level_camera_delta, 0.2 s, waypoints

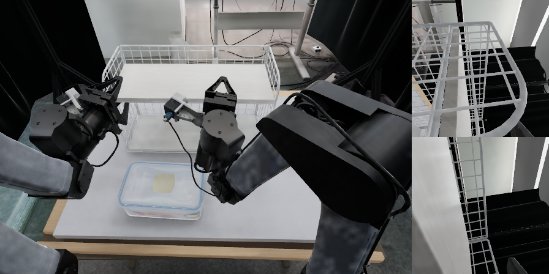R 33 354 453, 15 -13 98, 8 -99 -14, 54. L -201 352 455, 35 -12 93, -1 -99 -12, 55. Camera 569, -1 75 66, 100 1 0

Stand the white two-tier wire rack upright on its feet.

R484520489491493491540 L502518489492501501540
